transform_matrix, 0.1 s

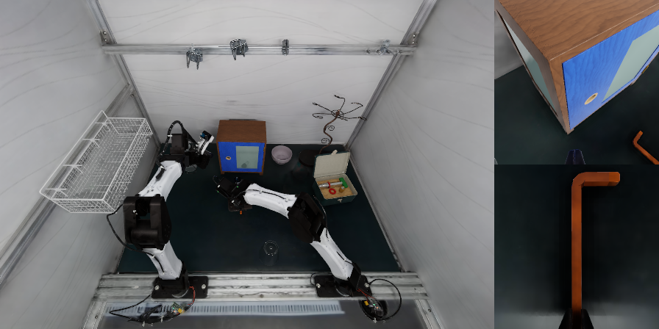R 331 86 29, 34 0 -94, 11 -99 4, 6. L 486 217 210, 63 -53 -56, -64 -77 0, 0. Camera -130 65 883, 64 -1 -77, -1 -100 1
right matrix: 0.933 0.106 0.343 0.331 0.112 -0.994 0.000 0.086 0.341 0.039 -0.939 0.029; gripper: 0.006
left matrix: 0.434 -0.640 0.634 0.486 -0.358 -0.769 -0.530 0.217 0.827 0.003 -0.563 0.210; gripper: 0.000

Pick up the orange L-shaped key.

right matrix: 0.915 0.050 0.400 0.343 0.043 -0.999 0.028 0.097 0.401 -0.009 -0.916 0.026; gripper: 0.000
left matrix: 0.434 -0.641 0.634 0.486 -0.358 -0.768 -0.531 0.217 0.827 0.004 -0.562 0.209
